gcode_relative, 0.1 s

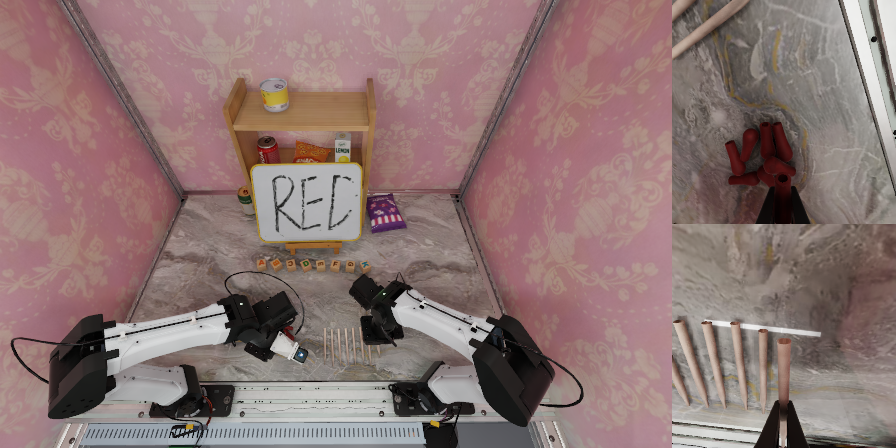R 139 -175 45, -2 3 -100, 9 -100 -3, 5. L 125 100 62, 10 -12 -99, -89 44 -15, 11. Camera -122 -64 874, 63 0 -78, -1 -100 -1

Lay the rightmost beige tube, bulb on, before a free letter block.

T1 G91 G1 X3.0 Y7.5 Z4.3 A2.3 B0.6 C1.5 S0.9
T2 G91 G1 X10.6 Y-5.4 Z0.8 A-2.3 B-2.3 C-2.2 S7.9
